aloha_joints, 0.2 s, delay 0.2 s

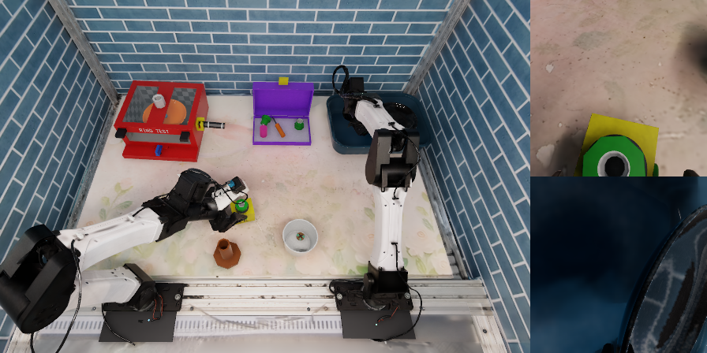R joints 2 143 121 -46 45 -27, 556 -415 62, 28 -71 -65, 20 -62 76, 4. L joints -36 72 30 -1 20 17, 226 61 84, 33 -68 -66, -90 -44 1, 67. Camera -118 -8 833, 51 -1 -86, -1 -100 1
[-0.635, 1.262, 0.519, -0.018, 0.345, 0.303, 0.72, 0.031, 2.489, 2.117, -0.801, 0.793, -0.477, 0.05]

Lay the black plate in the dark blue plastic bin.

[-0.642, 1.307, 0.527, 0.043, 0.331, 0.282, 0.73, 0.030, 2.554, 2.098, -0.733, 0.778, -0.461, 0.00]
